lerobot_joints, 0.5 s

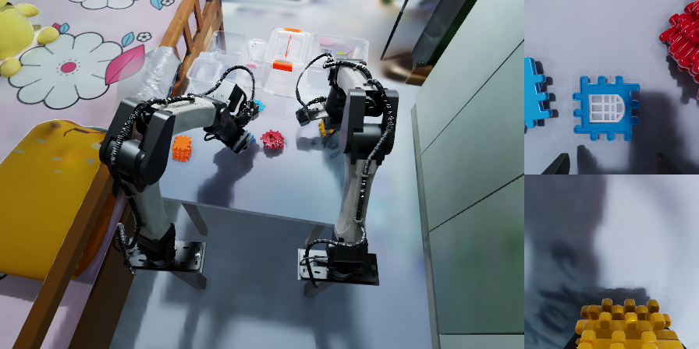R joints 1 130 104 -64 0 -99, 436 -218 25, 0 0 -100, 98 19 0, 49. L joints -22 106 64 -30 6 17, 358 68 31, 25 -22 -94, -64 -77 1, 64. Camera -167 -38 828, 46 3 -89, 6 -100 0
{"right_j1.pos": 1.4, "right_j2.pos": 130.3, "right_j3.pos": 103.9, "right_j4.pos": -63.7, "right_j5.pos": -0.2, "right_j6.pos": -99.5, "right_grip.pos": 52, "left_j1.pos": -21.9, "left_j2.pos": 105.6, "left_j3.pos": 64.5, "left_j4.pos": -30.2, "left_j5.pos": 6.2, "left_j6.pos": 17.0, "left_grip.pos": 68}

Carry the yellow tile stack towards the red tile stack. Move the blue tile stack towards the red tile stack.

{"right_j1.pos": 1.4, "right_j2.pos": 130.3, "right_j3.pos": 103.9, "right_j4.pos": -63.7, "right_j5.pos": -0.2, "right_j6.pos": -99.5, "right_grip.pos": 40, "left_j1.pos": -21.4, "left_j2.pos": 107.8, "left_j3.pos": 60.2, "left_j4.pos": -16.5, "left_j5.pos": 8.5, "left_j6.pos": 15.8, "left_grip.pos": 68}
